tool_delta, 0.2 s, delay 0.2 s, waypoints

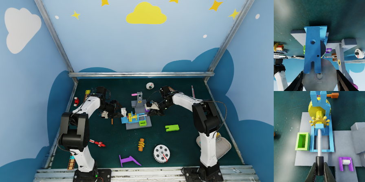R 106 845 478, -69 71 -13, -15 4 99, 14. L -88 791 459, 70 70 10, -12 -1 99, 57. Camera 906, 1 78 63, 100 -2 0

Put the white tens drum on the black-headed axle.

R500500501501500499486 L517496514501499498459
